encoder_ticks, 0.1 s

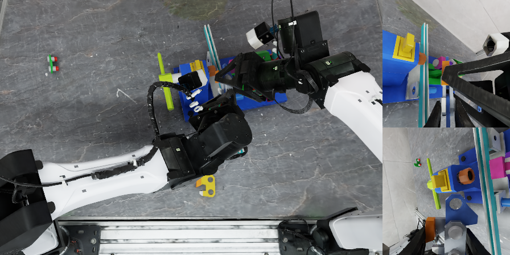R joints 20 87 65 -32 -37 40, 320 -80 181, 21 73 -65, -4 -66 -75, 47. L joints -67 101 62 3 -42 -70, 288 -79 172, 85 -31 -42, 5 -75 66, 18. Camera 3 6 815, 32 -1 -95, -1 -100 1
2279,3041,2784,1681,1622,2501,47,1289,3193,2755,2086,1574,1250,18

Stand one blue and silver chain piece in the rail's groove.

2279,3041,2784,1682,1622,2502,8,1289,3193,2756,2083,1574,1250,0
